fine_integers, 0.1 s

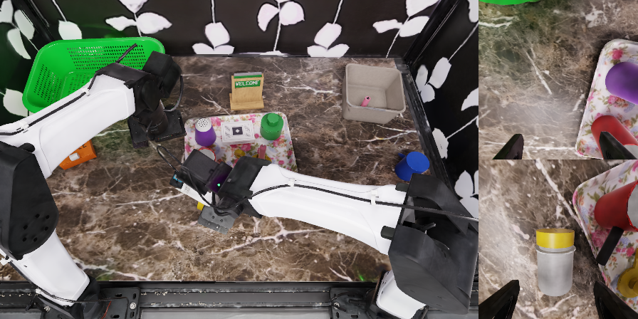R 212 36 79, 24 19 -95, 92 -37 15, 75. L 369 180 104, 19 7 -98, 30 -96 -1, 73. Camera -3 -2 719, 45 -1 -89, 0 -100 1
21230,3592,7921,-25329,-17528,-4774,7481,36907,18015,10432,-30535,-4614,-3062,7303

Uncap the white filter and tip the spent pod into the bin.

21469,3512,4753,-25306,-17821,-4316,7448,36908,18034,10428,-30523,-4612,-3067,7374
